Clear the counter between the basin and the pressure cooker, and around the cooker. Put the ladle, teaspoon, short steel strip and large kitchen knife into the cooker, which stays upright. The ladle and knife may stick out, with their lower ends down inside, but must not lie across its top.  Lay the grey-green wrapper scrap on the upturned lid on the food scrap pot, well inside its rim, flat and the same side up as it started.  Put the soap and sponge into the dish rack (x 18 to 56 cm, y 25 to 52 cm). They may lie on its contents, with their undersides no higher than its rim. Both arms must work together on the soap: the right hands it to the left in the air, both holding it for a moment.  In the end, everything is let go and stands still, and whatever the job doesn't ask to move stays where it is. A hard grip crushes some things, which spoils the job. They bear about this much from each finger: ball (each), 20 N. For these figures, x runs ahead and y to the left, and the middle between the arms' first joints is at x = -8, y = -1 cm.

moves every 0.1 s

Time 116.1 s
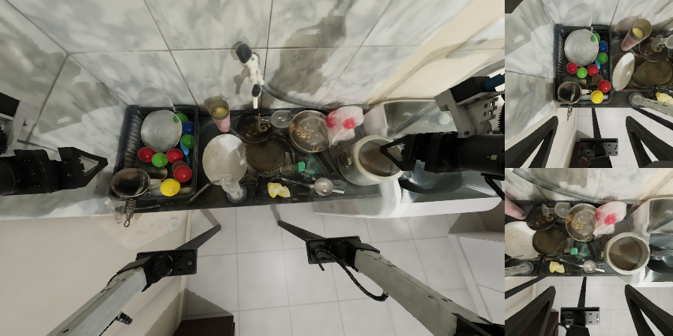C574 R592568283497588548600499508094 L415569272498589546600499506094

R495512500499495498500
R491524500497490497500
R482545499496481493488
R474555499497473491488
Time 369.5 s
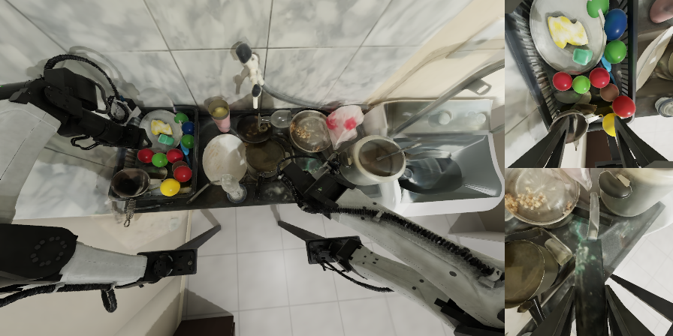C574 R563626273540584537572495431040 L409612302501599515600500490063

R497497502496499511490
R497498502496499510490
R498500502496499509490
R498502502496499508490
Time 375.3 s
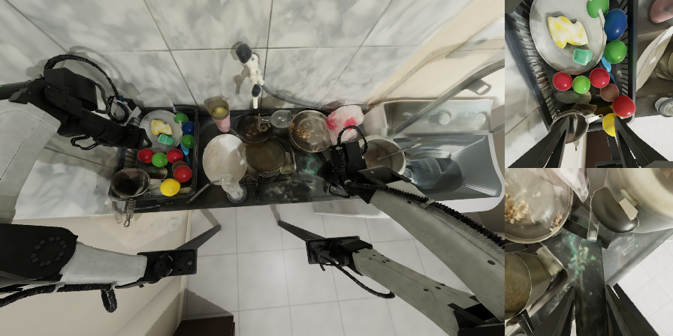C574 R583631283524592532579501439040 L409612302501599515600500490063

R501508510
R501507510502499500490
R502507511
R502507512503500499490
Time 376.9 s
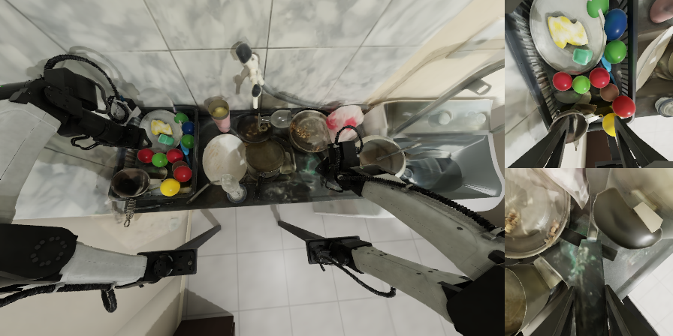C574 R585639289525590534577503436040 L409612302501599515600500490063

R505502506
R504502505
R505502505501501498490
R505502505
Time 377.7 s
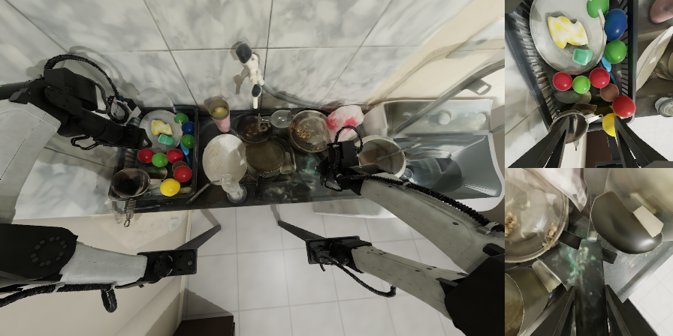C574 R587640290527590535576502435040 L409612302501599515600500490063

R500498502
R500499502
hold
hold
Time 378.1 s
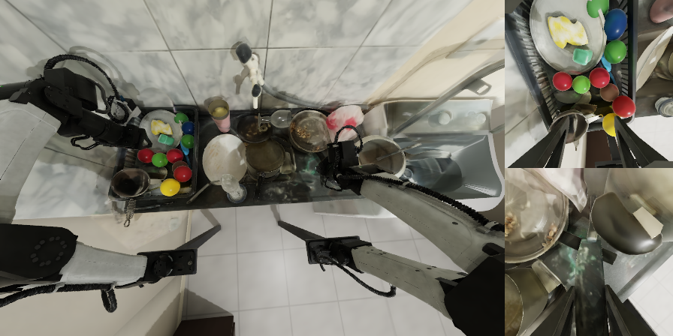C574 R587640290527590535576502435040 L409612302501599515600500490063

R499498501
R499498502
R499498501
R500498502
R499498501
R499498501
R500498501
R500498501
R500498501
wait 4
R500500499499501500490
R501500498497501500490
R501499498497501500490
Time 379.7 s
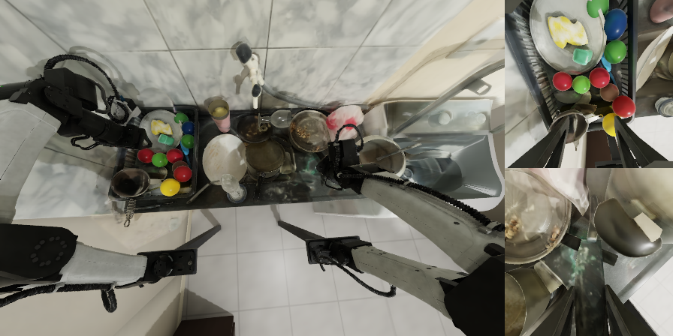C574 R587638291527589536576503435040 L409612302501599515600500490063

R502500498496502500490
R502503496496502501490
R502504495495503501490
R502504495495503501490
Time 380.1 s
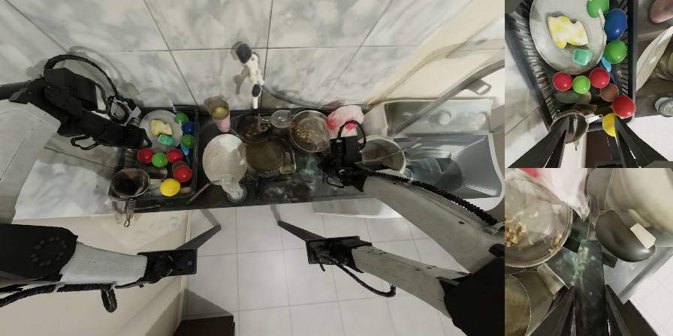C574 R587637293527589535575503434040 L409612302501599515600500490063

R500504495495503501490
R500504495495504501490
R500505495495504502490
R500505495496504502490
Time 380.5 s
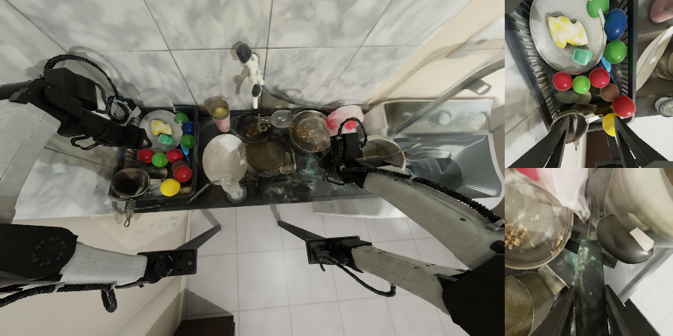C574 R587636294528590534574502433040 L409612302501599515600500490063

R500505496496505502490
R500506497497504502490
R500508499498504502490
R500511496497503502490
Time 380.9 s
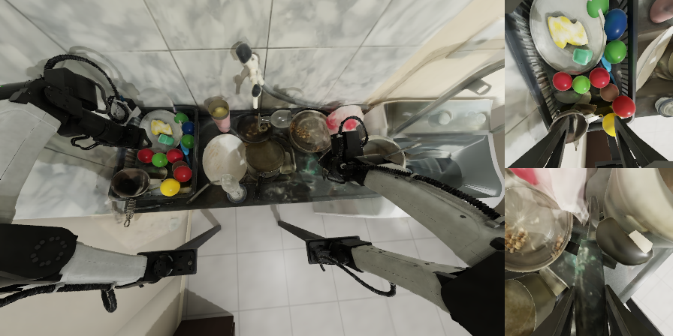C574 R588636294528590533573503431040 L409612302501599515600500490063

R500512494496502501490
R499511494497502501490
R499509495498502501490
R499508495498502501490
R499508495
R499508495
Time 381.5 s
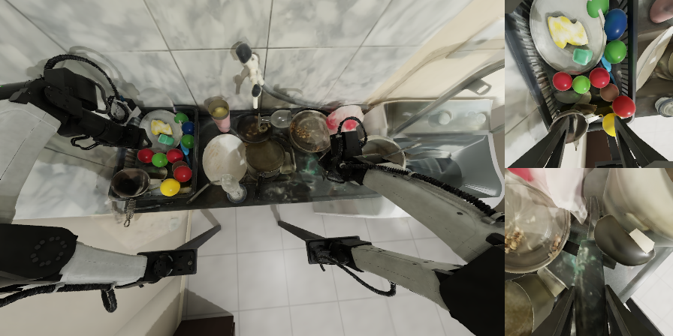C574 R588637294528590532572502431040 L409612302501599515600500490063

R499508495
R499507495
R499506495
R499505496
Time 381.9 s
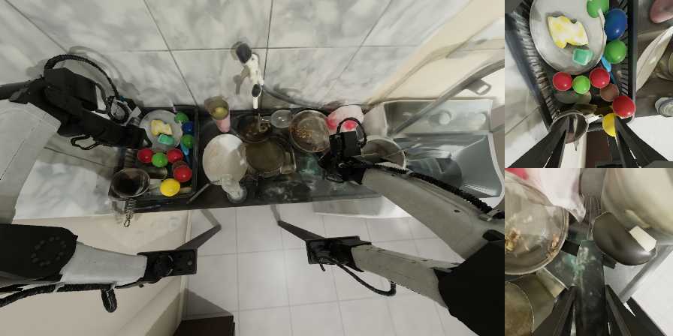C574 R588637294528591531571502430040 L409612302501599515600500490063

R499504496
R499504496
R499503497
R499502499
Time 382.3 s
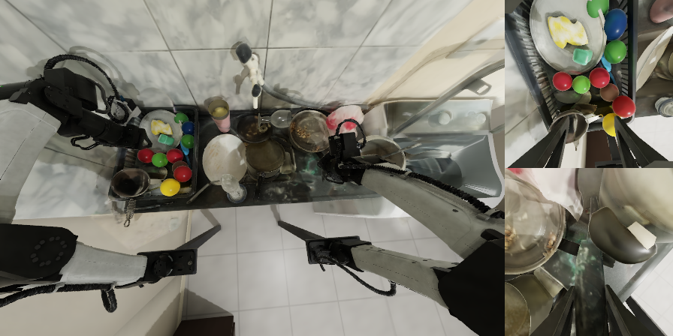C574 R588638293529591530571501429040 L409612302501599515600500490063

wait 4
R499500501500499501490
R500500501
R500501501498499501490
hold
hold
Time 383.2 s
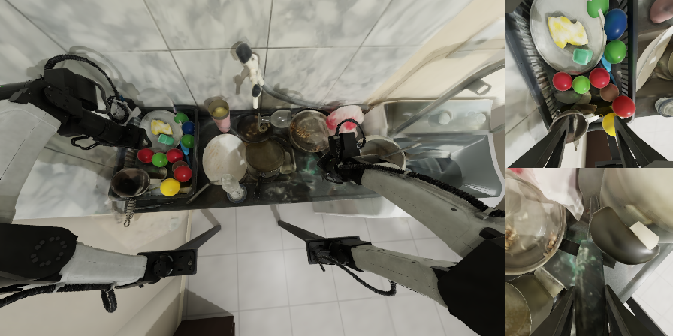C574 R588639293528591530571501430040 L409612302501599515600500490063

R501501501497499502490
R501501500497499502490
R500500500498499502490
R498500499498498502490
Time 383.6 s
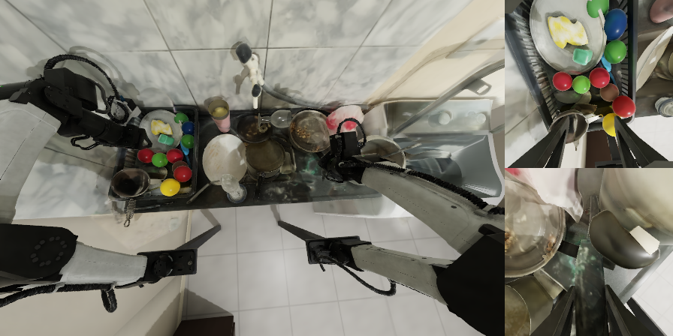C574 R589639294528591530571501429040 L409612302501599515600500490063

R497499498
R497499499
R497500499
R498500498
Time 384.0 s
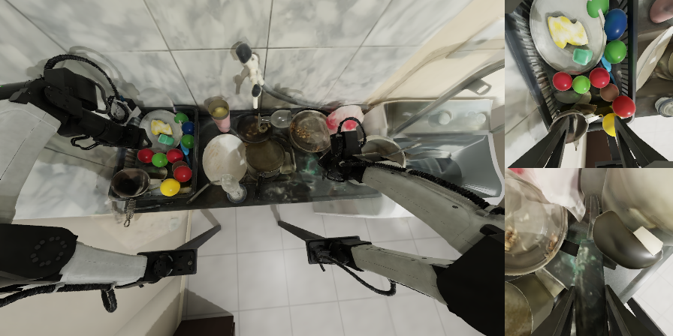C574 R588639294527592530572502430040 L409612302501599515600500490063

R499501498
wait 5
R498500496498502501490
R497500494497503503490
R496499495497503503490
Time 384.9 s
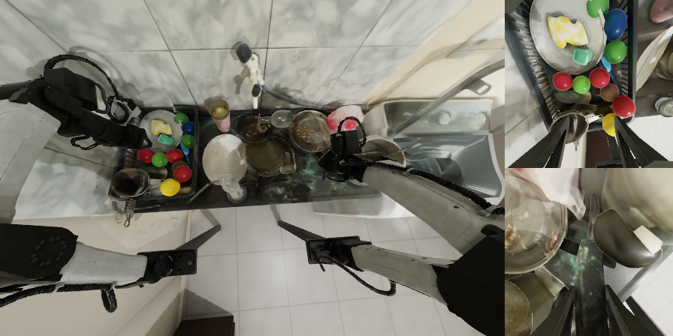C574 R588638294526592529572501431040 L409612302501599515600500490063

R496499495497503504490
R496499496497503504490
R496500496497503504490
R497499497498503504490
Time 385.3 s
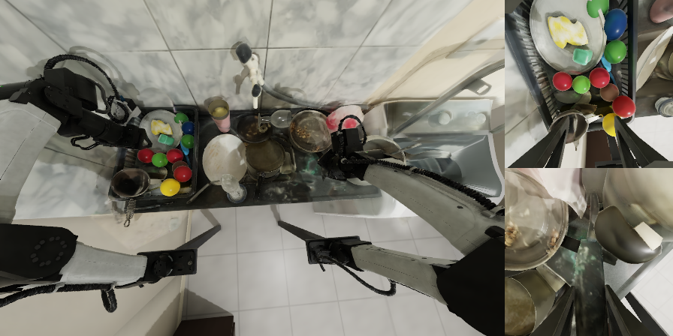C574 R587637293524593527572502430040 L409612302501599515600500490063

R498499497498503504490
R498499497498503504490
R498499496497503504490
R498499496497503504490
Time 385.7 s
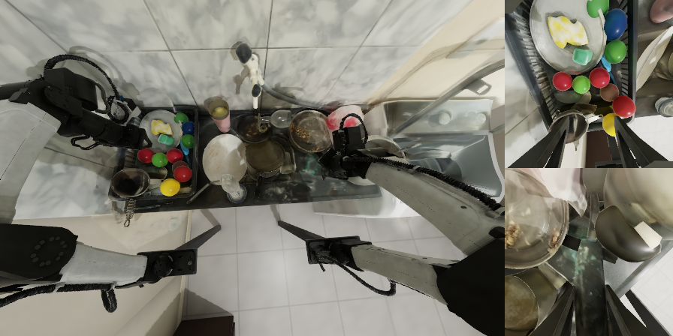C574 R587636293522594525571502430040 L409612302501599515600500490063

R498499496497503504490
R498499496497503504490
R498498496497502503490
R498498495497502503490
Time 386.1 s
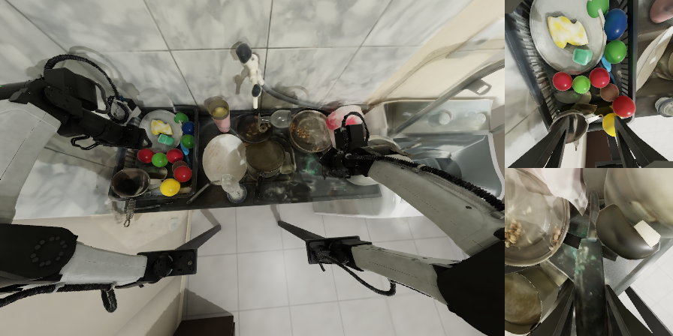C574 R586635293519595523571503430040 L409612302501599515600500490063

R499498495497502504490
R500498495497502504490
R500498495497502504490
R499498494496501504490
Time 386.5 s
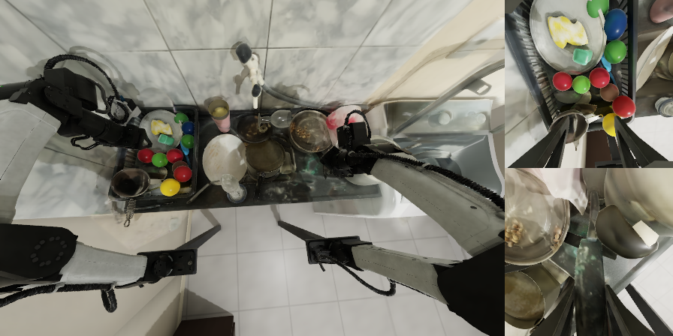C574 R586634293517596522570504429040 L409612302501599515600500490063

R499498494496501503490
R499497494496500503490
R499498494496500503490
R501497497498500503490
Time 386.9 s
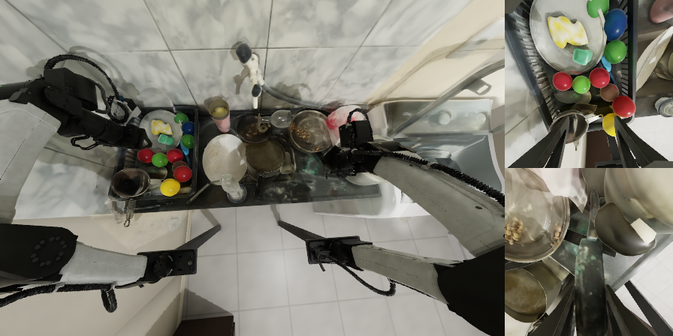C574 R586633293514597520570505429040 L409612302501599515600500490063

R502496500499501502490
R502497500
R501498500
hold
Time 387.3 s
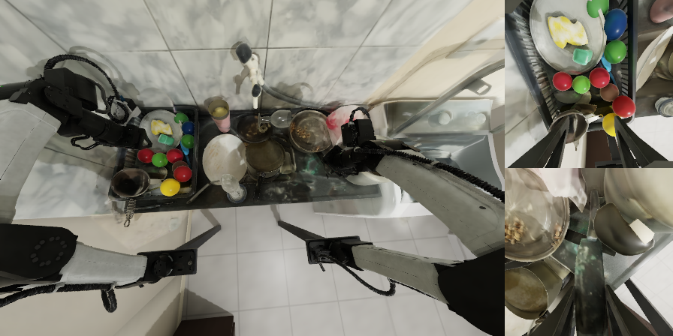C574 R586632293512597519570505429040 L409612302501599515600500490063

hold
hold
R502499500
hold
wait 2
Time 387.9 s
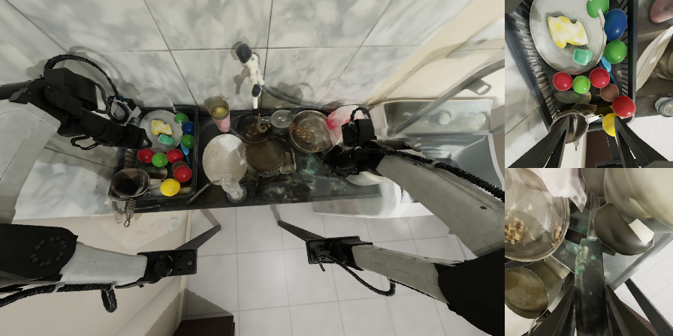C574 R586632293512597519570505428040 L409612302501599515600500490063

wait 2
R501500499499502499490
R502500497498504499490
R501500497498505499490
R501501498498505499490
R501501498498506500490
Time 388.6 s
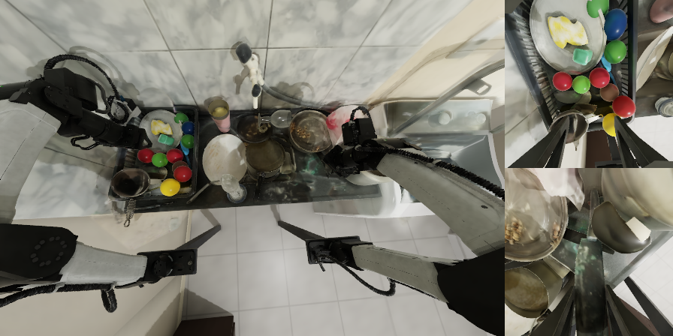C574 R586632292512598517568504427040 L409612302501599515600500490063

R500501498498506500490
R499501497498506500490
R498501496498505500490
R497501496498504501490
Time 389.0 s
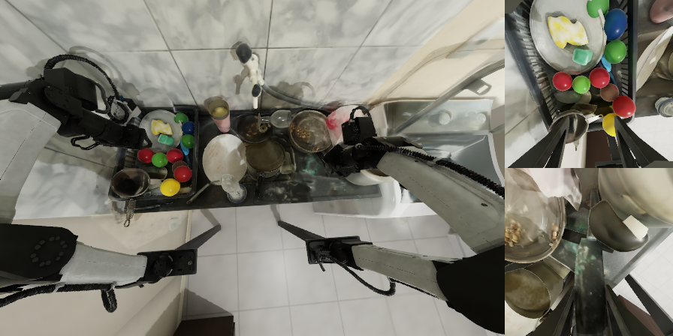C574 R586631292512598516566504425040 L409612302501599515600500490063

R496500497498504501490
R496500497498503501490
R495500497497502502490
R495499497498501502490
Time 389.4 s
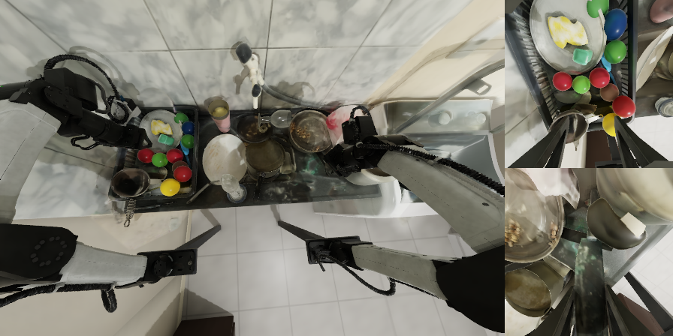C574 R586631291511598514565503424040 L409612302501599515600500490063

R494499498498500503490
R495499497498499503490
R496498497499498503490
R497498497500497503490
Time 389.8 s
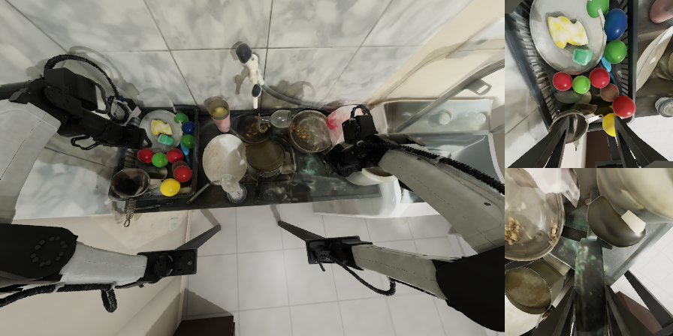C574 R585630291510599513565503424040 L409612302501599515600500490063

R497498496500496503490
R499497495501497503490
R500497493501498503490
R499497493501498502490
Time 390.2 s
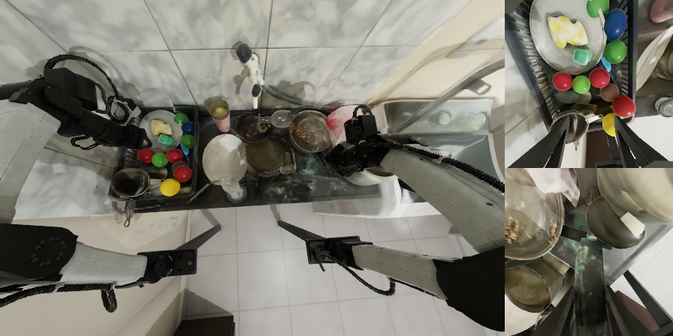C574 R586630291509599513566504425040 L409612302501599515600500490063

R498498493
R497498493
R497498493
R497498493
R497498493
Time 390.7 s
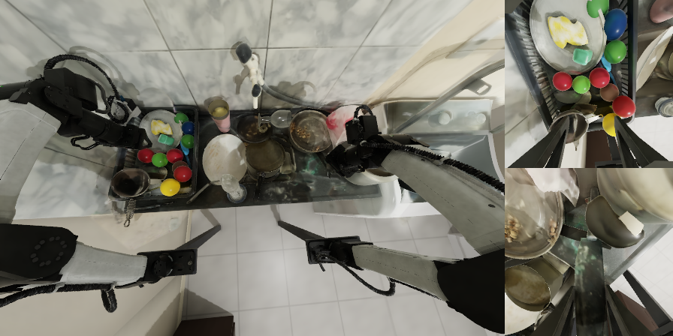C574 R586630290508599513567504425040 L409612302501599515600500490063

R498498495
R499499498
hold
hold
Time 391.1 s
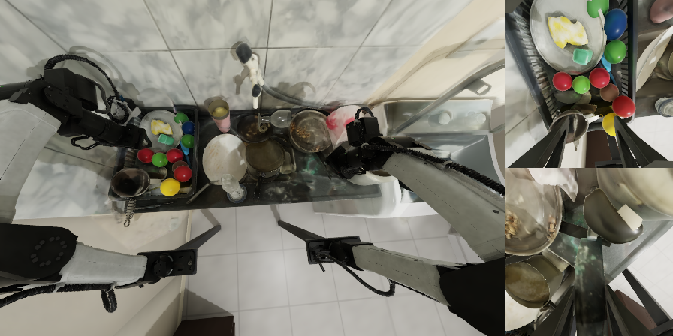C574 R585630289507599513567505426040 L409612302501599515600500490063

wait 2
R500499501502499501490
R499499501503497502490
R499500501503496502490
R500500501504497502490
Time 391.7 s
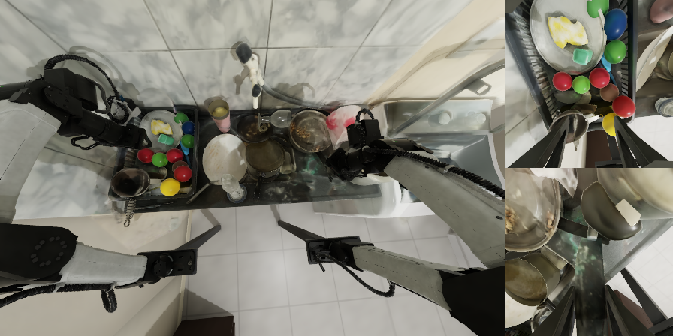C574 R585630287506599513569505428040 L409612302501599515600500490063

R501500502504497502490
R502500502504497503490
R502499502503497503490
R501500502503497503490
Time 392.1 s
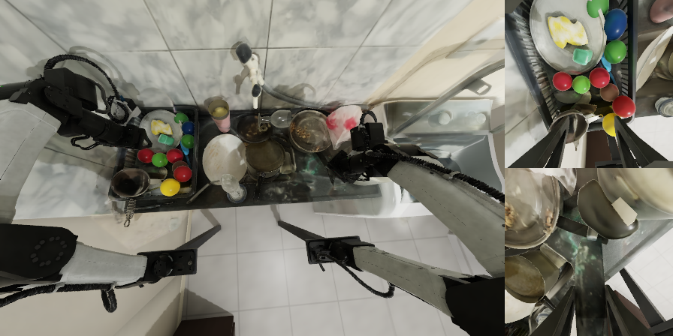C574 R586630286504599514571507430040 L409612302501599515600500490063

R501500502503497502490
R500500501504497502490
R501500501504496503490
R501500501503496503490
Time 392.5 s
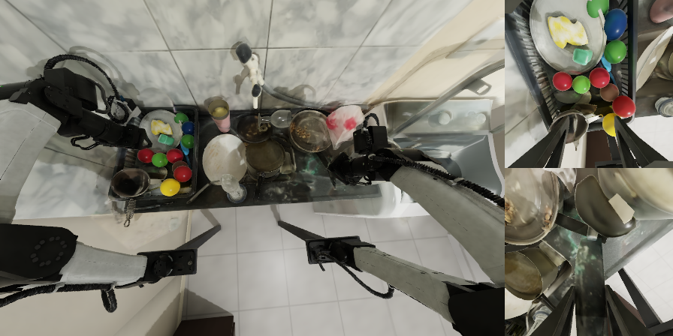C574 R587630284503599516573509432040 L409612302501599515600500490063

R502500502503496503490
R501501502503496502490
R501501502503496502490
R501500502503496503490
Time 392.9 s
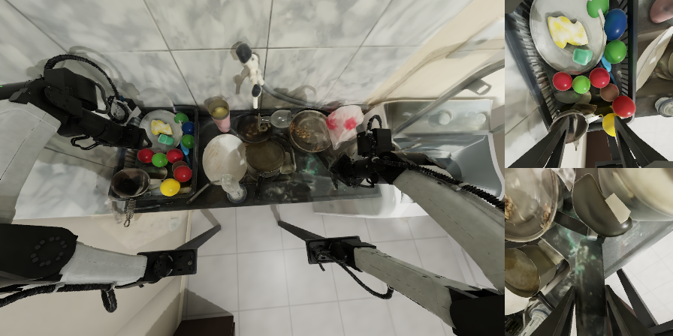C574 R588630283502599517575510435040 L409612302501599515600500490063

R501500502503496503490
R501500502503496503490
R501501501503495503490
R501501501503495503490
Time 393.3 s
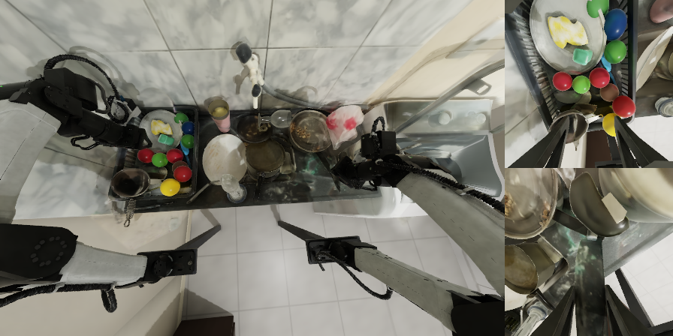C574 R589630281500598518577511437040 L409612302501599515600500490063

R501501502503495503490
R500501502503495503490
R500501502502495503490
R500501502502495503490
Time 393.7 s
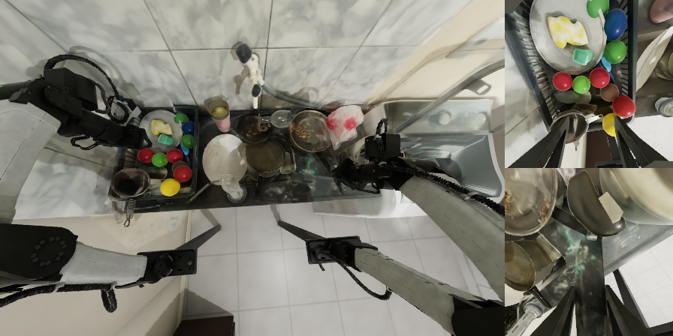C574 R590630280498598518579513441040 L409612302501599515600500490063

R501501502502495503490
R501501501502495503490
R501501500502495503490
R501501500502495503490
